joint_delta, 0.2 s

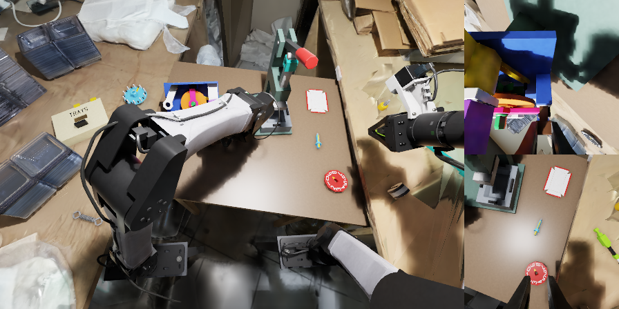R joints -37 69 74 -72 -22 -43, 242 -332 227, 51 9 -85, 18 -98 0, 19. L joints -44 117 87 -64 -54 26, 364 77 104, 54 62 -57, -72 -2 -69, 15. Camera 32 10 599, 41 -4 -91, -6 -100 1

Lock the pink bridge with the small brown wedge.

R500500500500500500501 L502499494532495518485
